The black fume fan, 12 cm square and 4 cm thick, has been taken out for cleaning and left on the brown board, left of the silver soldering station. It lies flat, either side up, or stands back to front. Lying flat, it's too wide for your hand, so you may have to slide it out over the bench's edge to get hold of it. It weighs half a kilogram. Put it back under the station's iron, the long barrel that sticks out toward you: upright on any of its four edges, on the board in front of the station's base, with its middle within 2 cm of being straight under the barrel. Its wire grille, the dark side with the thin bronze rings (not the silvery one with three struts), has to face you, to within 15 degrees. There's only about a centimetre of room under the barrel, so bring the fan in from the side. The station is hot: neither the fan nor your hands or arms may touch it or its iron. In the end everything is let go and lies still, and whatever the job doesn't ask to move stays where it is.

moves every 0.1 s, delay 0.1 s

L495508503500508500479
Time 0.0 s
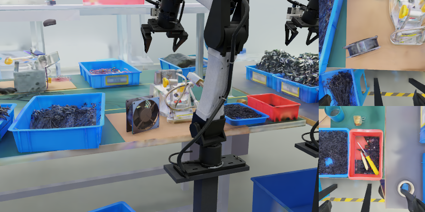C516 R627539597483589543594502534092 L499540548484589544594501534092

L490517506500517500479
L484526510501528500489
L484530514502537500500
L485532517504543500500
L487531518505546500500
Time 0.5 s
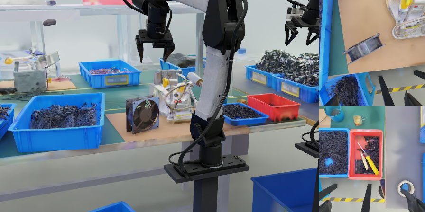C516 R627539597483589543594502534092 L492550550495590543599499514072

L487530519507547500500
L486529519508547501500
L485527518509547501500
L483524518510546502500
L481517519512543503500
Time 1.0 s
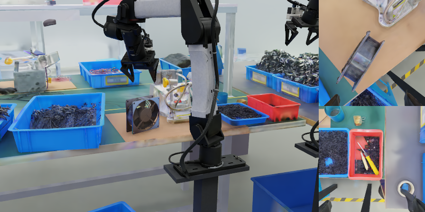C516 R627539597483589543594502534092 L484569555526590536590492457072

L481515518512540504500
L483510516512534504500
L485507514511528503500
L489500511510518503500
L493495509509510503500
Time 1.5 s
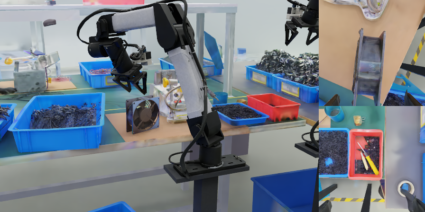C516 R627539597483589543594502534092 L478577559539588527566494425072

L496492507508505502500
L496491506507502501500
L496491506506501501500
L496491506506501500500
L497492506505500500500
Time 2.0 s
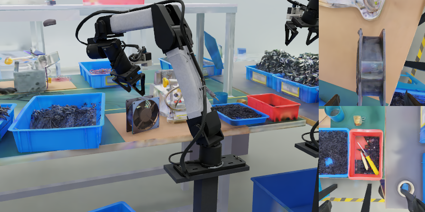C516 R627539597483589543594502534092 L477576559539587529562499422072

L498495504503500499500
L500499502
hold
hold
hold
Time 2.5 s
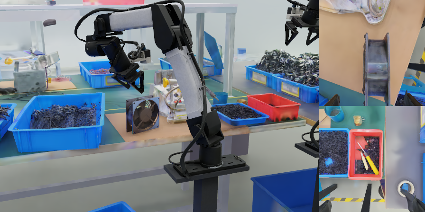C516 R627539597483589543594502534092 L477575561540586532562501422072

hold
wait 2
L500507499502500498500
L501514498504500496500
L502524497507500492500
L506531496508501489500
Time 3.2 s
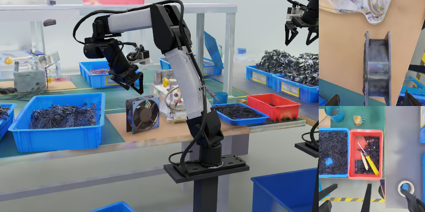C516 R627539597483589543594502534092 L476578560542584535563501422072

L507531496508502488500
L508529497509502488500
L507523499508502490500
L507519500507502492500
L507512501505502495500
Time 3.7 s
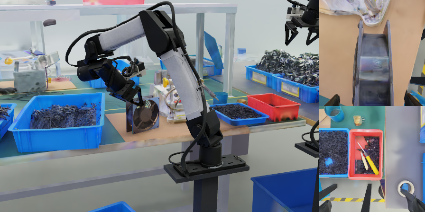C516 R627539597483589543594502534092 L477587559552575541563500422072

L507508500503501497500
L506505499502501498460
L505505499501500498460
L505505498501500498460
L505505498500500498463
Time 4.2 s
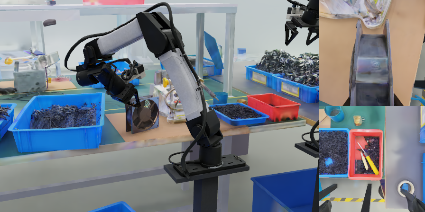C516 R627539597483589543594502534092 L477589559554572544562502422039

L505505498499500498463
L504505498498500499463
L504505498
L504505497
L503505497
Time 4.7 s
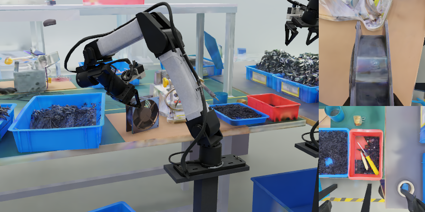C516 R627539597483589543594502534092 L477589559554571546562503422039

L503505497
L503505498
L503505498
L503505498
L503505497
L503505497
L503505497497501499490
L503505498497501499490
L502505498
L502505497
L501498496
L500491495
L503487493493493494490
L503485495489485489490
L505481496483475483490
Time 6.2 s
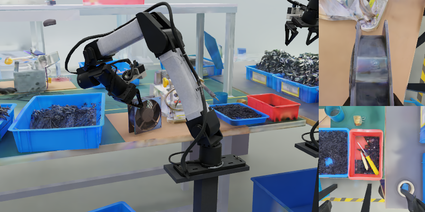C516 R627539597483589543594502534092 L480588557557570543565494424039

L509478495478468478490
L511476495475464476490
L512473495473463476490
L512470496472462477490
L512468498472462478490
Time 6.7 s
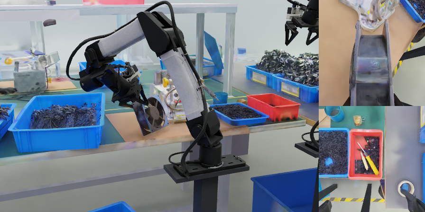C516 R627539597483589543594502534092 L484588554562568541578454459039

L513468500472462479490
L514468502473462479490
L515468506473462479490
L517468508473462479490
L518469511473461479490
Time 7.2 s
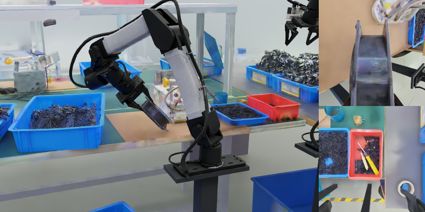C516 R627539597483589543594502534092 L490586550563570535564428527039

L519469512473461479490
L519471514473460480490
L519472515473460480490
L519475517472460481490
L518477519472460481490
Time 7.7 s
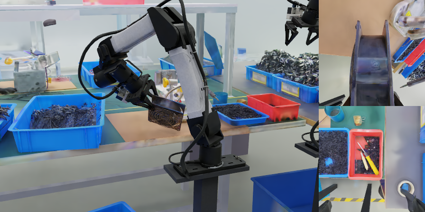C516 R627539597483589543594502534092 L497586551564570531524443579039

L519479520472460482490
L521481521471460482490
L521482522473462484490
L521483523475464485490
L517482521480469488490
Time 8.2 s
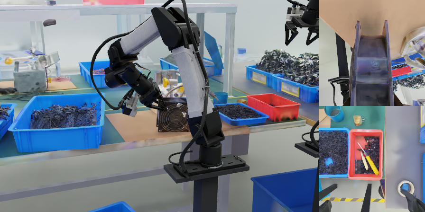C516 R627539597483589543594502534092 L505589556565571526479484596039

L514483520484473491490
L509481516492481494490
L505480513499488497490
L502479510503493499490
L501479510506496501490
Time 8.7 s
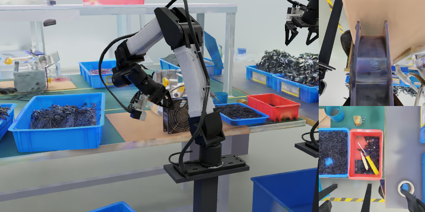C516 R627539597483589543594502534092 L509590558566571526458506591039

L500480510507497502490
L500480509507498502490
L501480508507499501490
L502483507506499500490
L502487507505499499490
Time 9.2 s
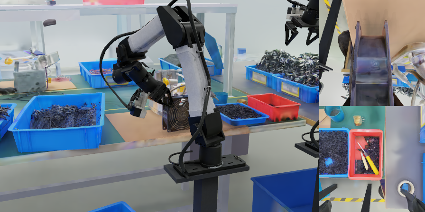C516 R627539597483589543594502534092 L508588559563572528457503590039

L501489507505499498490
L500492506504499498490
L499494505503500499490
L498496503
L499499502
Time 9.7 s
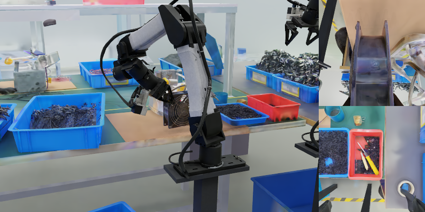C516 R627539597483589543594502534092 L509585561564570531456501590039

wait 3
L502505502
L505508504
L510512507500501501490
L516515508
L526513507496500498490
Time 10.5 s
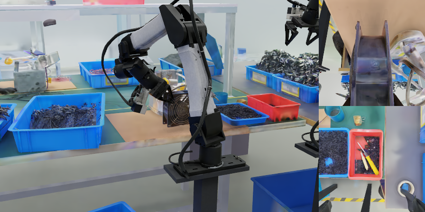C516 R627539597483589543594502534092 L510586564562571533458495591039

L533509506495499497490
L535505507496498497490
L533502507496497497490
L523502503496496497490
L520503502496496497490
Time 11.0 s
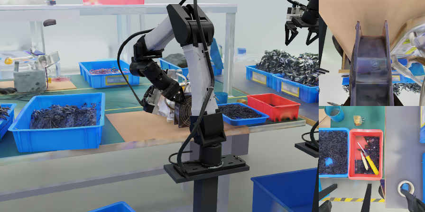C516 R627539597483589543594502534092 L521588569563572530461495592039

L518504501496497497490
L518504502496498498490
L515504500496498498490
L512504499497497498490
L511504499498497498490
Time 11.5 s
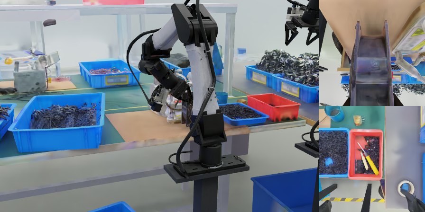C516 R627539597483589543594502534092 L527588571563572529460498592039

L511504499498498498490
L510504498498498498490
L508507497498498498490
L505509496498498499490
L504509495
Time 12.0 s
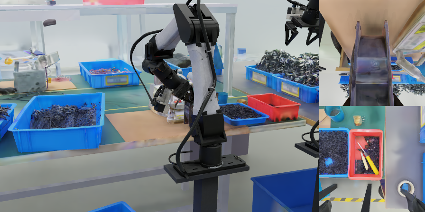C516 R627539597483589543594502534092 L529589572563571530459498591039

L504508495
L504506496
L504505496
L503505496
L503505496
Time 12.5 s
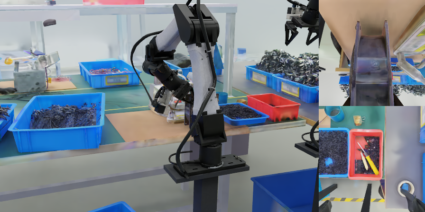C516 R627539597483589543594502534092 L529590572563571530459499591039

L503504496
L502502498
L500502499
hold
hold
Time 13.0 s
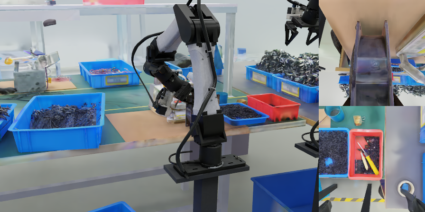C516 R627539597483589543594502534092 L530590571564571530458500591039

L499502499
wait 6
L499501499500500500524
L499501500500500500524
L499501500499500500521
L497506498498500502500
L496507498497500503500
L497507498497500503500
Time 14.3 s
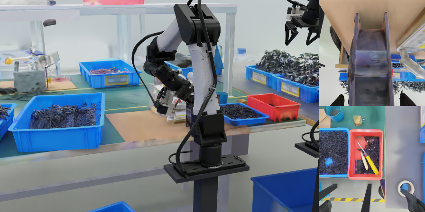C516 R627539597483589543594502534092 L531588572566569531458499591061

L490500495497500503500
L484492493498500502500
L476481492
L469472495503501504500
L469468495504502504500
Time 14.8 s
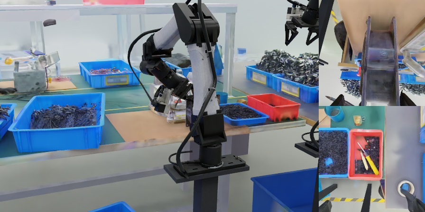C516 R627539597483589543594502534092 L526584567566570528457505590061

L471467494505502504500
L475472495505502504500
L479477496504502504500
L486487499503503504500
L490495502502502503500
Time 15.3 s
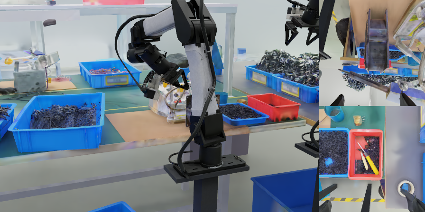C516 R627539597483589543594502534092 L519572564565570530457501590061

L493500502501502502500
L494501501
L493501502
L493501502
L495502501
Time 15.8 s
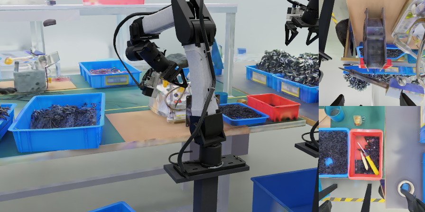C516 R627539597483589543594502534092 L518571565564570530458499591061

L497502500
hold
hold
hold
hold
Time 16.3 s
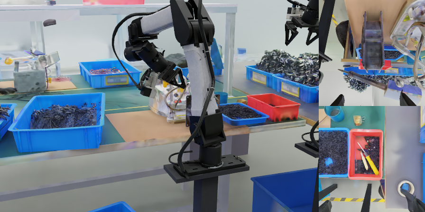C516 R627539597483589543594502534092 L517572565564571530459499591061

hold
hold
hold
hold
hold
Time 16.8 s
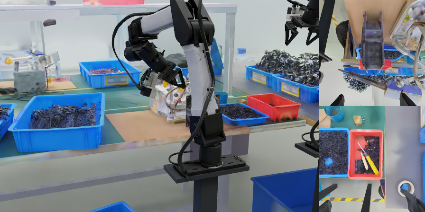C516 R627539597483589543594502534092 L517572565564571530459499591061

hold
hold
hold
hold
hold
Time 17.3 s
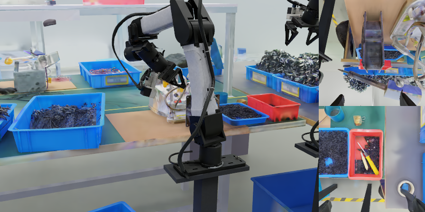C516 R627539597483589543594502534092 L517572565564571530459499591061

done
